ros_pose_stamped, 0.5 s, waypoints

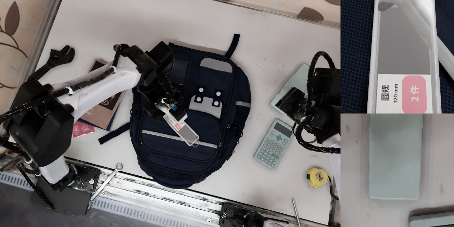R 362 -318 130, 36 -17 -92, -44 -90 0, 64. L 259 18 82, -39 -61 -69, -84 54 0, 57. Camera 154 1 749, 16 4 -99, 24 -97 0
right_pose: {position: {x: 0.3623, y: -0.3176, z: 0.1300}, orientation: {x: 0.954, y: -0.221, z: 0.198, w: 0.044}}
right_gripper: {position: 0.0644}
left_pose: {position: {x: 0.2588, y: 0.0175, z: 0.0821}, orientation: {x: 0.443, y: -0.806, z: 0.187, w: 0.345}}
left_gripper: {position: 0.0571}

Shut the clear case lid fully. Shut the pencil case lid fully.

right_pose: {position: {x: 0.3621, y: -0.3175, z: 0.1297}, orientation: {x: 0.954, y: -0.221, z: 0.197, w: 0.044}}
right_gripper: {position: 0.0651}
left_pose: {position: {x: 0.2571, y: 0.0165, z: 0.0839}, orientation: {x: 0.442, y: -0.804, z: 0.190, w: 0.350}}
left_gripper: {position: 0.0484}
